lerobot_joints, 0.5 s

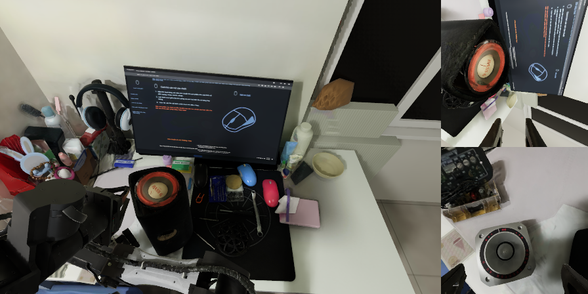R joints 78 125 103 -34 23 25, 180 291 110, 50 42 -76, 69 -72 6, 93. L joints -31 57 104 -82 -15 -100, 186 167 427, 82 -20 -54, 53 -13 84, 24. Camera -52 -37 872, 66 1 -75, 5 -100 2
{"right_j1.pos": 77.7, "right_j2.pos": 124.6, "right_j3.pos": 102.8, "right_j4.pos": -34.0, "right_j5.pos": 23.4, "right_j6.pos": 25.3, "right_grip.pos": 99, "left_j1.pos": -31.3, "left_j2.pos": 56.7, "left_j3.pos": 104.1, "left_j4.pos": -81.5, "left_j5.pos": -14.8, "left_j6.pos": -99.8, "left_grip.pos": 26}

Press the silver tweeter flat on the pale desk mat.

{"right_j1.pos": 78.3, "right_j2.pos": 121.8, "right_j3.pos": 103.0, "right_j4.pos": -32.6, "right_j5.pos": 25.2, "right_j6.pos": 25.6, "right_grip.pos": 100, "left_j1.pos": -31.3, "left_j2.pos": 56.7, "left_j3.pos": 104.1, "left_j4.pos": -81.5, "left_j5.pos": -14.8, "left_j6.pos": -99.8, "left_grip.pos": 27}
